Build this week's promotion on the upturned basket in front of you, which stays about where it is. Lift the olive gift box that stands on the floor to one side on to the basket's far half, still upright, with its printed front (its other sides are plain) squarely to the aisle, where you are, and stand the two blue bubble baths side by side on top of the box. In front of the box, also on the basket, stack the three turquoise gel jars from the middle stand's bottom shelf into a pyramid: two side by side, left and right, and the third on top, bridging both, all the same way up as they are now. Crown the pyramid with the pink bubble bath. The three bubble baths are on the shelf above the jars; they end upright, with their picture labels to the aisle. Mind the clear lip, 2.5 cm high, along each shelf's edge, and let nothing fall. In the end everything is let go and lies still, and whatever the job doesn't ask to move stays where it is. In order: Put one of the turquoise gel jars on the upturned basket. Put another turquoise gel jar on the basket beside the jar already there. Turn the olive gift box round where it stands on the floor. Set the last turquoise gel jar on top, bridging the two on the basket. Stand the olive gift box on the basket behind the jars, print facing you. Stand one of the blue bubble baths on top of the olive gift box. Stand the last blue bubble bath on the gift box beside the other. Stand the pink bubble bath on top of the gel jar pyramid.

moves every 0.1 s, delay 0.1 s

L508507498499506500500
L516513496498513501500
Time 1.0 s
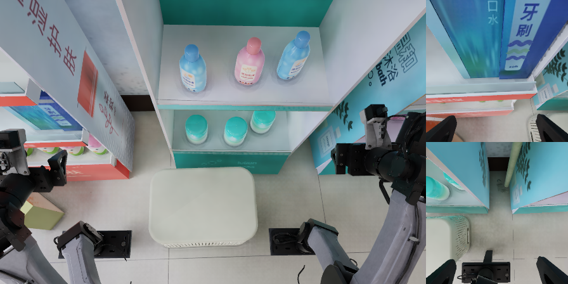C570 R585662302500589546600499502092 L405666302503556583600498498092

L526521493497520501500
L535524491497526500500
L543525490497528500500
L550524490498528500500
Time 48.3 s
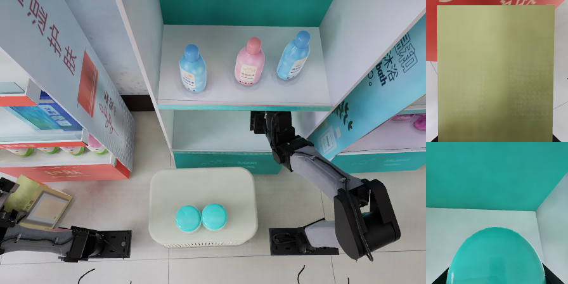C570 R546711355497560580600499505074 L350738277520592533590496457069

R501504499 L498479503502500503490
R501504499 L501489502
R501504499 L504497501
R500504499 L504501501
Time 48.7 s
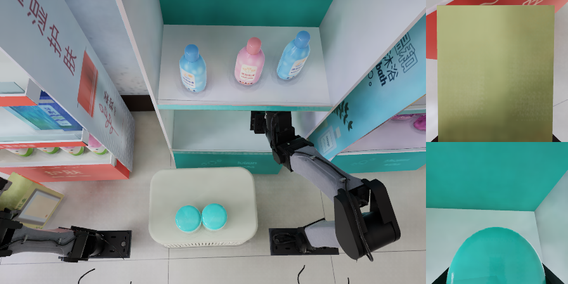C570 R546711355497560580600499504074 L349731278516593534590500457069

R500504499 L501501502
R500503499 L498501502
R500503499 L497501503
R500503499 L497501503
R500503499 L497501502
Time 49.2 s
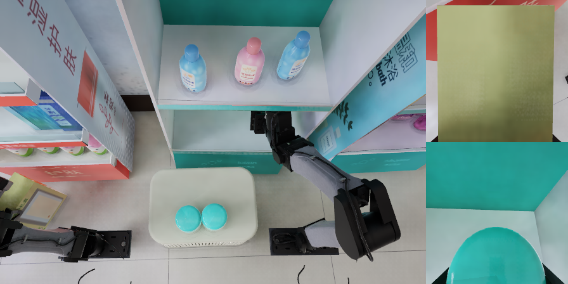C570 R546711355497560580600499504074 L350731278518592534590498457069

R500503499 L497502502
R501503500 L497502501
R500502500 L497502501
L498502501
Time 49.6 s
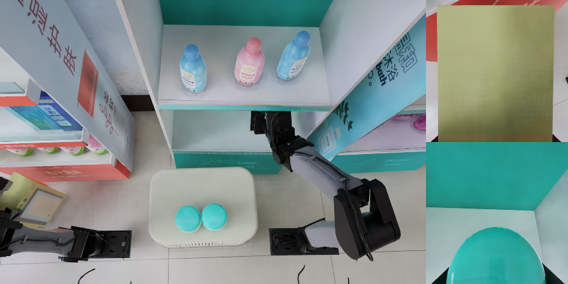C570 R546711354497560580600499504074 L350731278518592534590499457069

L498502501
hold
hold
hold
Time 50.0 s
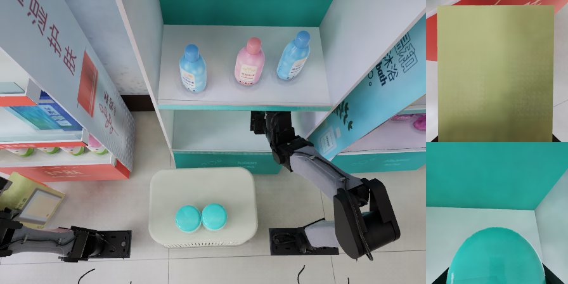C570 R546712354497561579600499504074 L349731278517592535590500457069

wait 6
R493499487500497500490
R486498474500494500490
R485497470500493500490
R480487466502491501490
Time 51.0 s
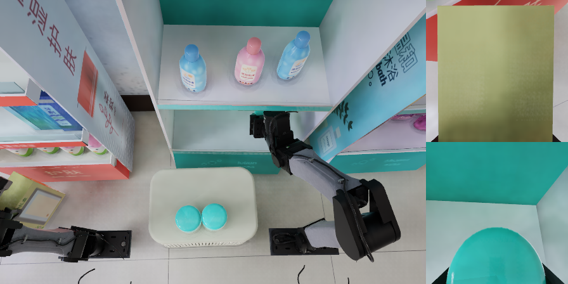C570 R545715350496562578600498507074 L349731278517592535590500457069

R480480465503491501490
R479482460501490501490
R479486457499490500490
R481488456498490499490
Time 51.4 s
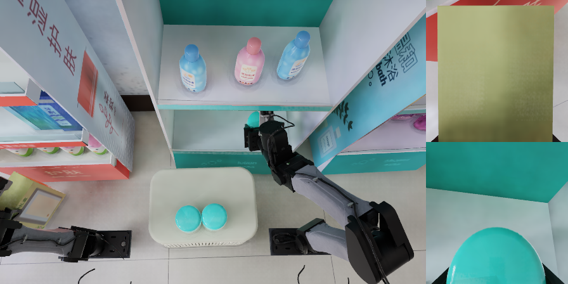C570 R537709340487559580598499517074 L349731278517592535590500457069

R483490456497490499490
R484488457497490498490
R484486458497490498490
R485486459497490497490
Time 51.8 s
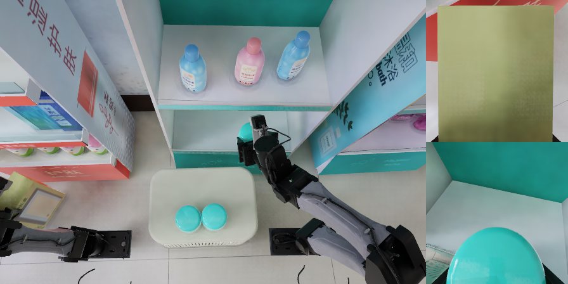C570 R530704328476558578595499530074 L349731278517592535590500457069

R486484461496490497490
R486480464497491497490
R486474468498491498490
R485467472499491500490
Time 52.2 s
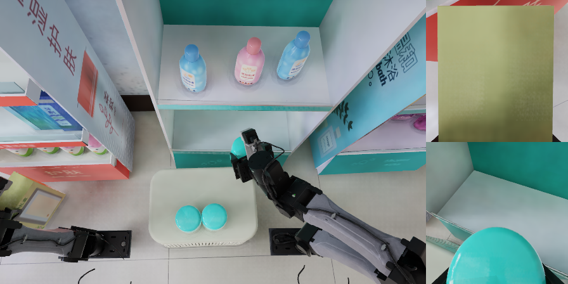C570 R524702316468561573591498542074 L349731278517592535590500457069

R484464471500491501490
R484464468500490500490
R484467466500490500490
R484470465500489499490
